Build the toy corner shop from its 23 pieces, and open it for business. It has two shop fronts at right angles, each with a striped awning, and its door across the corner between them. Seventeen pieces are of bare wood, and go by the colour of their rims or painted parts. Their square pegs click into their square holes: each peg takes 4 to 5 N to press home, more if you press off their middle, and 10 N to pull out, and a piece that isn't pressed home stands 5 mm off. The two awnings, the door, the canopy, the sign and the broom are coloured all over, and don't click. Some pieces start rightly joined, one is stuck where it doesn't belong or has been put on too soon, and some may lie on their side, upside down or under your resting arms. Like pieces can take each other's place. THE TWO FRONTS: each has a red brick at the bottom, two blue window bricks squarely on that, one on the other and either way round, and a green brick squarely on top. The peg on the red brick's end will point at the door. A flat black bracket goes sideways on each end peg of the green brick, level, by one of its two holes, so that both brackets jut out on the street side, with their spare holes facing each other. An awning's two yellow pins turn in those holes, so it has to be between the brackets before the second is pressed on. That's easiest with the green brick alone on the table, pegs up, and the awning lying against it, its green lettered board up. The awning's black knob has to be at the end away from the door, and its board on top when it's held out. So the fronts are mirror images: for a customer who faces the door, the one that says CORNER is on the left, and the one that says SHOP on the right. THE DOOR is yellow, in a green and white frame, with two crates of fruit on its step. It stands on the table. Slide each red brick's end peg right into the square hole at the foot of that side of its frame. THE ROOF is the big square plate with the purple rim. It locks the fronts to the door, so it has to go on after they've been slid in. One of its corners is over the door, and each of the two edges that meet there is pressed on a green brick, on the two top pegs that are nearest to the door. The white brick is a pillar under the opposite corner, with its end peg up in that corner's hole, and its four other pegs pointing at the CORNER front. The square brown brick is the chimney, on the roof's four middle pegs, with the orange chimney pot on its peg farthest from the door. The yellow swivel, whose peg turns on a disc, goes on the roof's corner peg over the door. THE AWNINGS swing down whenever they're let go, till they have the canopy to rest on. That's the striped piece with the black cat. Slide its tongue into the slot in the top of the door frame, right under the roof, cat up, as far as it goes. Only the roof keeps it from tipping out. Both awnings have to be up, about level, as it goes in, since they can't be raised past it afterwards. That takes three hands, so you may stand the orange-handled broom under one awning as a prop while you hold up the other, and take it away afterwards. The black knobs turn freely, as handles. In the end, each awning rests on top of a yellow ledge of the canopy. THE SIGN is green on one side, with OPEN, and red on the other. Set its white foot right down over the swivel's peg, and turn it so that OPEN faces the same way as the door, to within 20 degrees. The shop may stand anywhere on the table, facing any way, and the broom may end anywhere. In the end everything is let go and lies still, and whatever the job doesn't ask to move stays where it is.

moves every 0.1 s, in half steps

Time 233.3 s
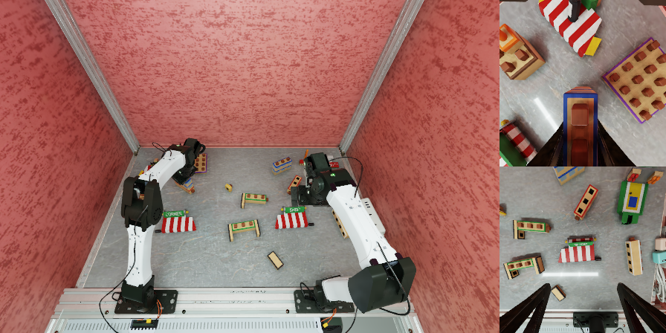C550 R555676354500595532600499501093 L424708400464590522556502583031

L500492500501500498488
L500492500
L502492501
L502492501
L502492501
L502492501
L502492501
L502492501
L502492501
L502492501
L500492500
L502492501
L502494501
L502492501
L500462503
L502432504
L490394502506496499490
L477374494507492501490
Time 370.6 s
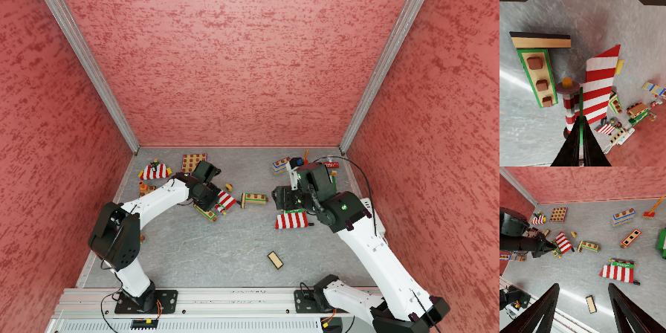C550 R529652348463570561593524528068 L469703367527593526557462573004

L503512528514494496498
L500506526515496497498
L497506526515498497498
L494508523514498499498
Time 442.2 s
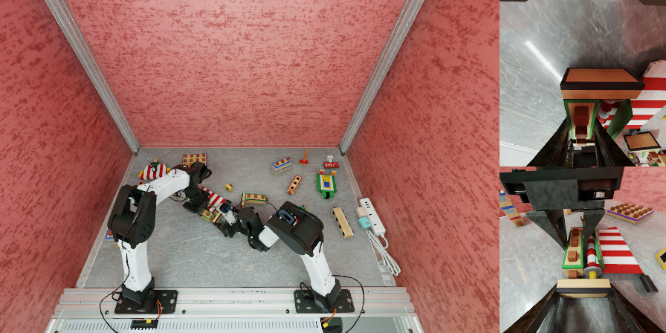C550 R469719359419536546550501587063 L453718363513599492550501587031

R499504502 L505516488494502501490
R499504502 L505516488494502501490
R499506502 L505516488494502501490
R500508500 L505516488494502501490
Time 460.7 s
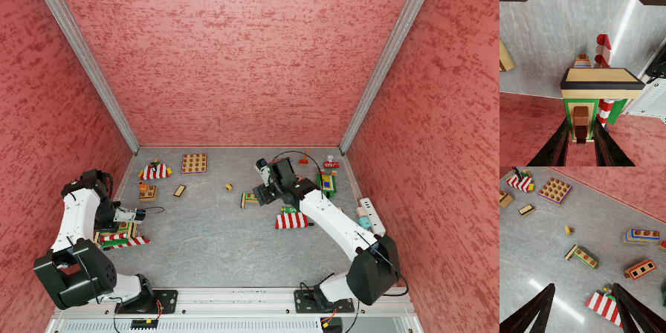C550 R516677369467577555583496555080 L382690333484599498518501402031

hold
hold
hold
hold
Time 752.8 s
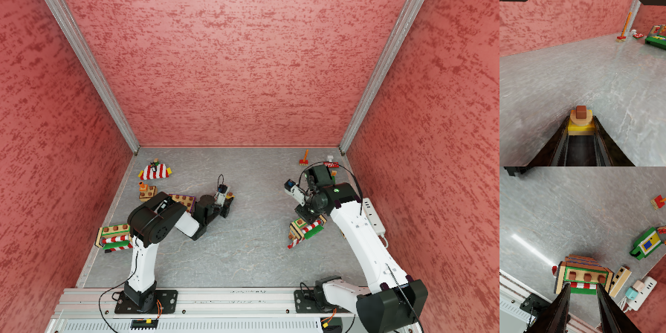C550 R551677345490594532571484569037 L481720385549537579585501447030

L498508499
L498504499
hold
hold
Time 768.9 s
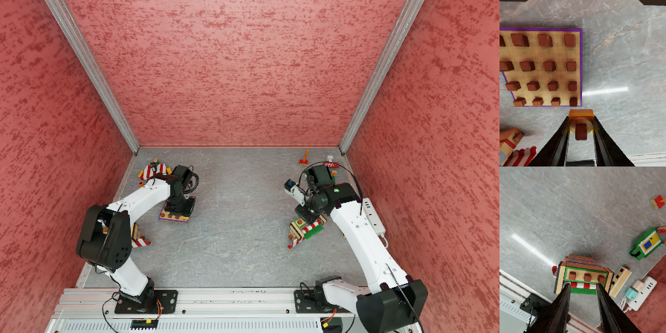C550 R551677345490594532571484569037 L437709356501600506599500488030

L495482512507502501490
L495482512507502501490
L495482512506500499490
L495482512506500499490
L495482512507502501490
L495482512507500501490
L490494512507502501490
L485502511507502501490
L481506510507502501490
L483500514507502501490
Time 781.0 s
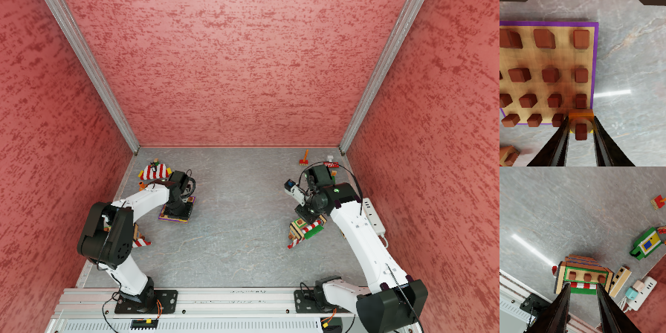C550 R551677345490594532571484569037 L433718357501600509599500487030

L500498503500500500514
L500498503500500500510
L500498503500500500507
L502492504
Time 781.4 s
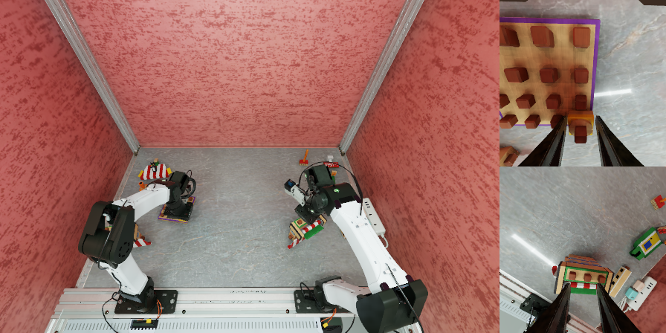C550 R551677345490594532571484569037 L433719357500600508599501487040

L503492503
L503492503
L502462501
L501430498
L485400521504496498511
L471380544506494499511
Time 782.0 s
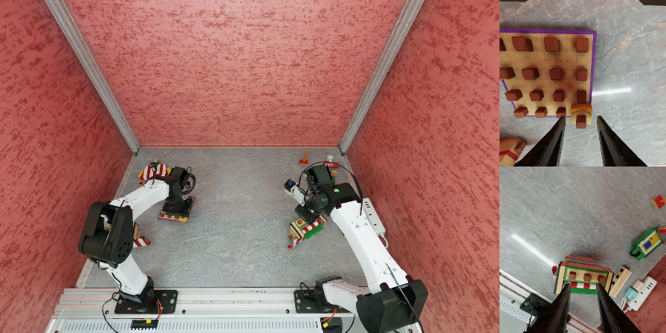C550 R551677345490594532571484569037 L433712360500600507599501488047

L454394555506490499523
L442424551500490500517
L438460540492492501509
L456482518489498501500
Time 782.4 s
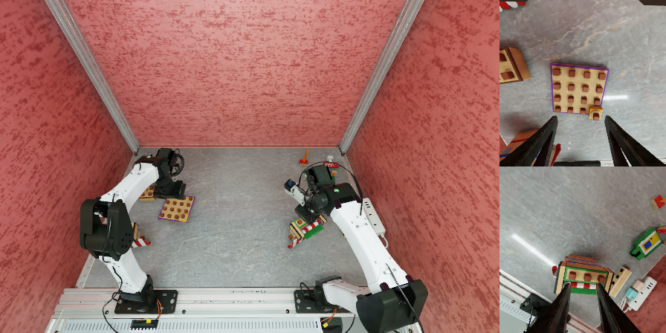C550 R551677345490594532571484569037 L424700371499599511600501496067

L456476521493498499515
L450470529496498499515
L437464544498494499508
L452474533
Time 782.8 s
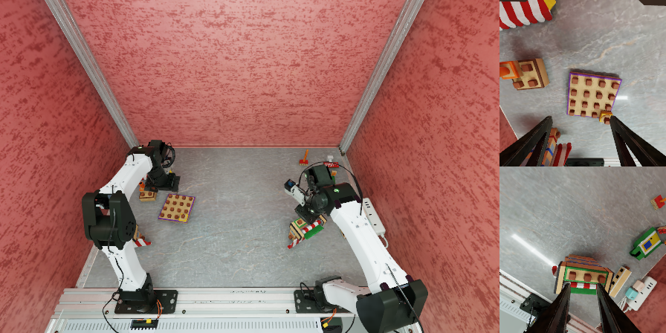C550 R551677345490594532571484569037 L415697378498600509600502500081

L451478522498498499512
L446480521497498497512
L433476533498496499507
L445480525
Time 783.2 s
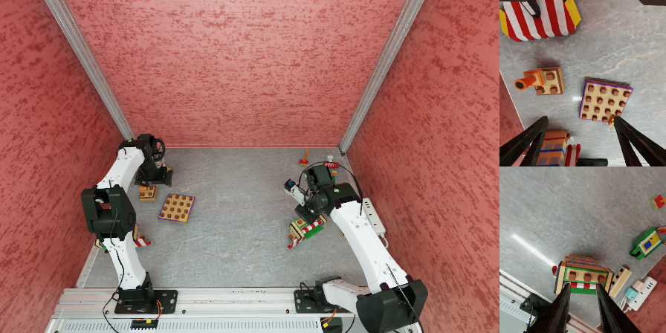C550 R551677345490594532571484569037 L405696383497600508600502504092

L445486516497496497500
L441488511495498496500
L432488519495496496500
L443490512497496497500
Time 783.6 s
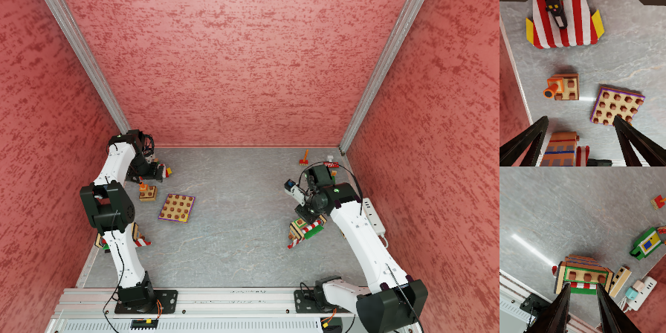C550 R551677345490594532571484569037 L395696388497600507600503508092

L456500503494498495500
L471504497492500494500
L473508498492500494500
L476508498492500494500
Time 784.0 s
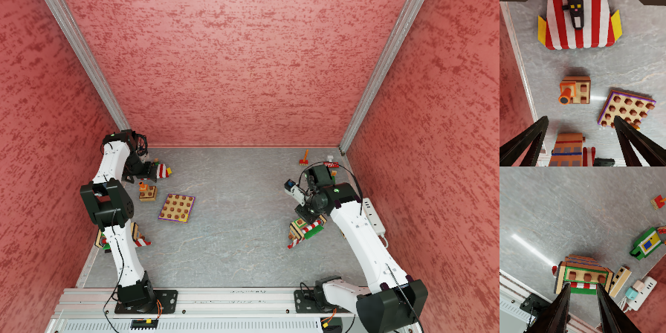C550 R551677345490594532571484569037 L388698388497600503600502509092

L477504496494500495500
L487502497497500495500
L498502496
L503504497
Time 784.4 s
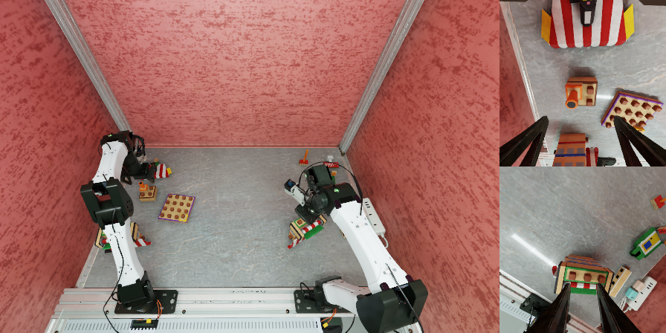C550 R551677345490594532571484569037 L386700388498600500599502510092

L503510497498502496500
L503514497
L501512498
L503510500
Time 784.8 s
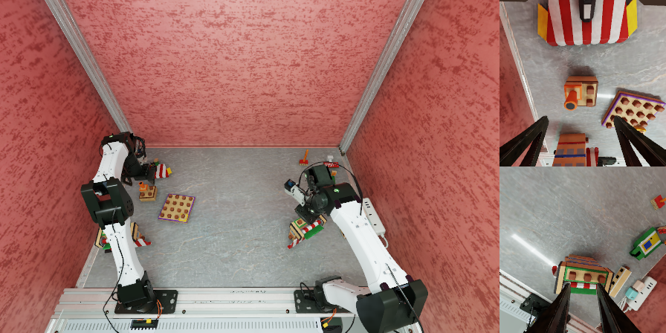C550 R551677345490594532571484569037 L386701388498600499600502510092

L502504501
hold
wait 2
L503522500
L503544497
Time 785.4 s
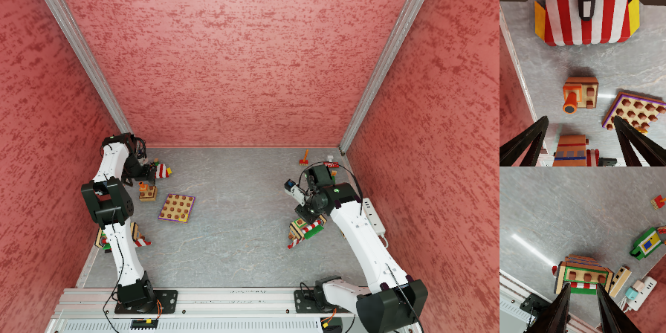C550 R551677345490594532571484569037 L386704387499600497600501509092

L501552496
L498538506508500499500
L494510516513500500500
L495500519514500502500
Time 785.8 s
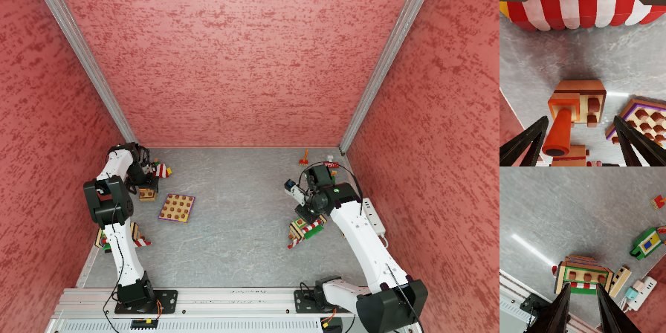C550 R551677345490594532571484569037 L386714385500600495600501509092

L496498517513500500500
L498498509510500501500
L499498507508498499500
L499496507508498499500
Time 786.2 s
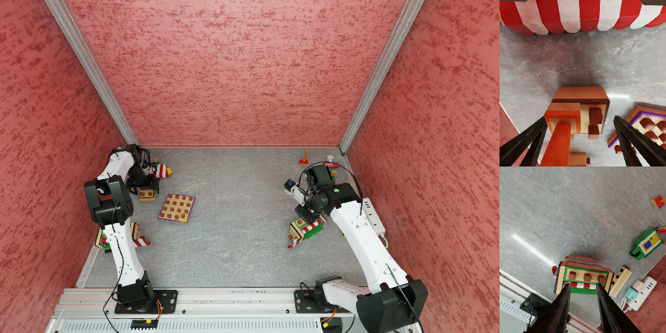C550 R551677345490594532571484569037 L386717386499600496600501509092

L498496509508498499500
L499492507508498499500
L499494507507498501500
L499496507506498499500
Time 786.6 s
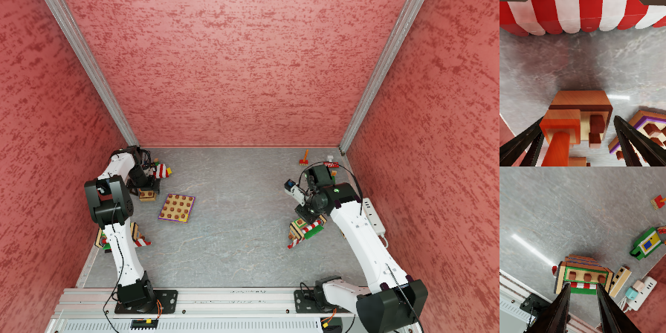C550 R551677345490594532571484569037 L386719386499600497600501509092

L498498506506498499500
L499496504
L500496503
L500492503
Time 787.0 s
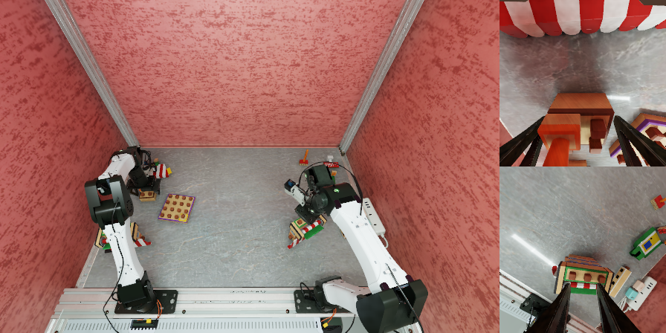C550 R551677345490594532571484569037 L386720387499600498600501509092

L500490503
L500490503
L502490501
L502490501
L500490500
L502490501
L502490501
L500488503
L500488503
L500488503
L500488503
L500488503
L500488503
L499488502
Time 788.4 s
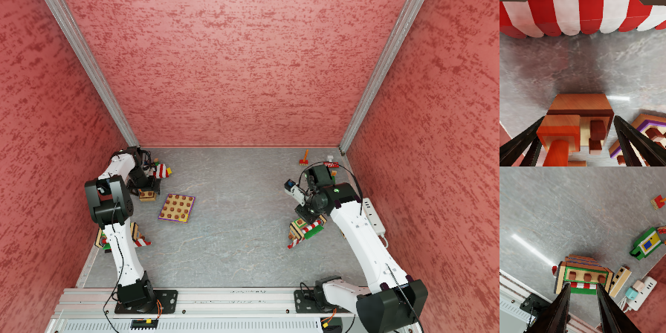C550 R551677345490594532571484569037 L386720387499600498600501509092

L499488502
L499490502
L500490503
L500490503
L500490503
L500490503
L500490503
L500490503
L500490503
L500490503
L500490503
L500490503
L500490503
L500490503
L500490503
L500490503
L500494500
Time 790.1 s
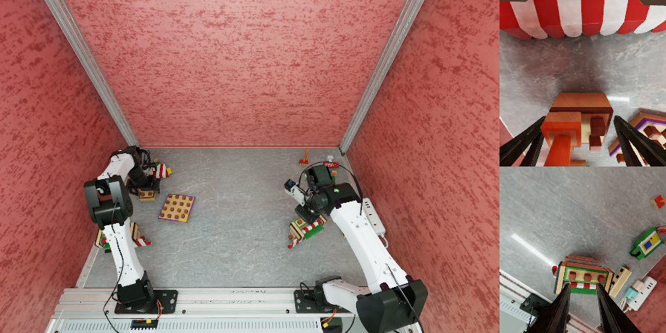C550 R551677345490594532571484569037 L386719387499600499600501510092

hold
hold
hold
hold
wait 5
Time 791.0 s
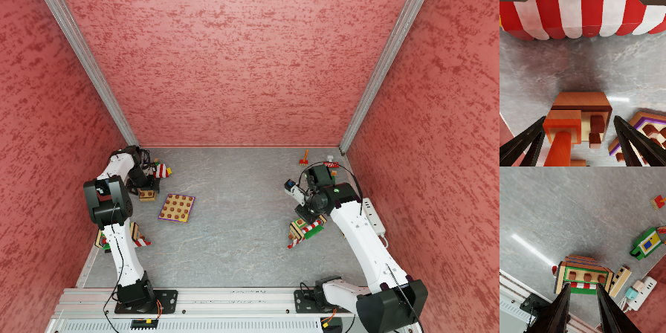C550 R551677345490594532571484569037 L386719387499600499600501510092

L500502500500502500460
L500502500500502500460
L500502500500502500476
L500502500500502500488
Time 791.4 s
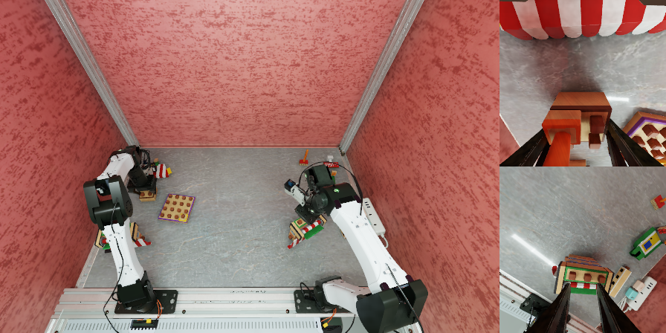C550 R551677345490594532571484569037 L386719387499600499600501510063

L500502500500502500488
L500500500500500500488
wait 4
L499472502
L500444503
L516412500500504500490
L531392497500506500490
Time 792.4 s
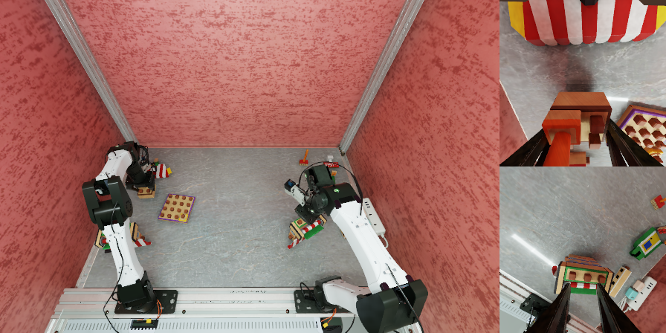C550 R551677345490594532571484569037 L386712388499600501600501509063

L558406478497512500490
L576426465496514499490
L586446459494516498490
L585466454493514499490
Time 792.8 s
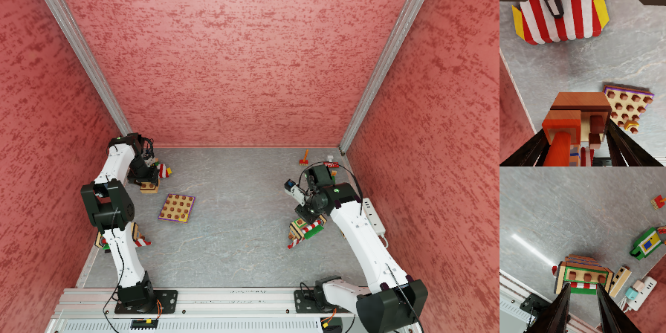C550 R551677345490594532571484569037 L396699385499600502600501501063

L579478452493514499490
L575482451493512499490
L574484452497512500490
L571486452498512499490
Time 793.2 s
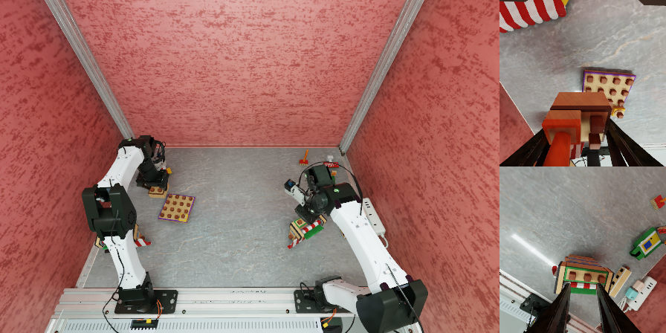C550 R551677345490594532571484569037 L409696377500600499600500493063

L566492456500512500490
L545496477503508500490
L532512490
L523526498
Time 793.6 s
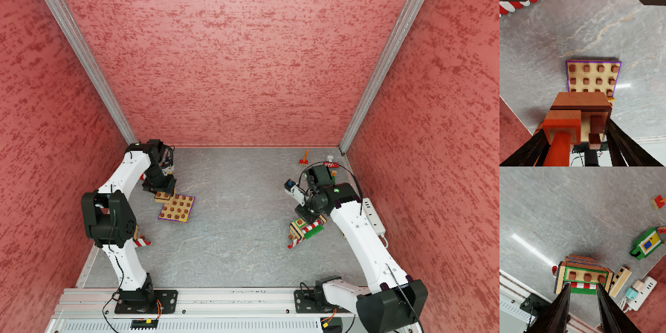C550 R551677345490594532571484569037 L416696371500600499599500488063

L521532497500500500490
L520528501
L519518505
L516514506
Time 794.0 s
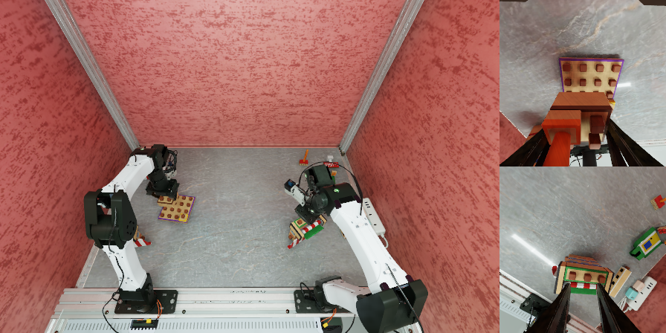C550 R551677345490594532571484569037 L418701370500600497599500488063

L513514506
L512514507
L512516507
L512514507
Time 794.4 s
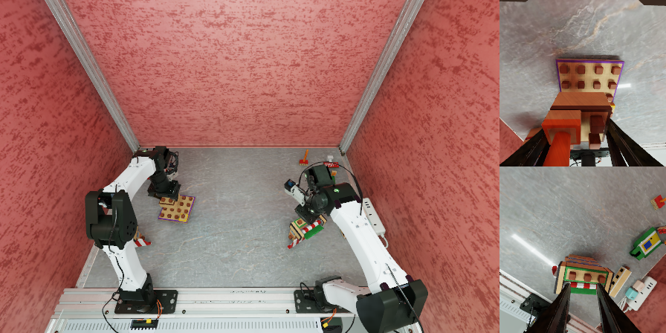C550 R551677345490594532571484569037 L419703370500600498599500488063

L511510506
L509506505
L507504504
L506504502
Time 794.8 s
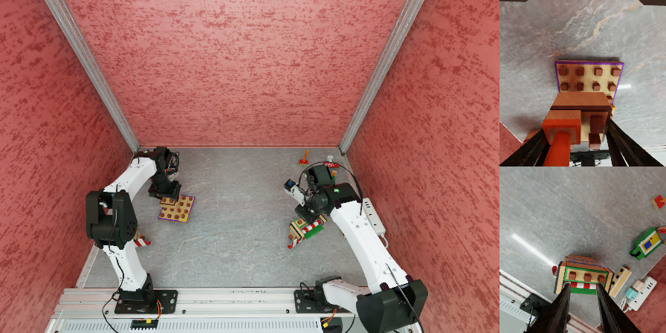C550 R551677345490594532571484569037 L419703370500600499599500488063

L506504502
L506502502
L506502502
L506502502
L506502502
L506502502
L506502502
L504502501
hold
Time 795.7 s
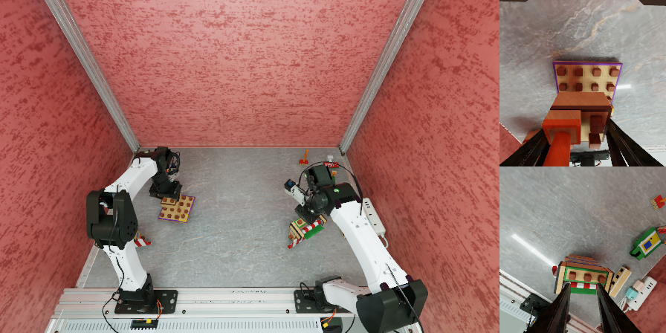C550 R551677345490594532571484569037 L420704370500600499599500488063

hold
hold
L507512498499502502490
L513520497
L514524496500504503490
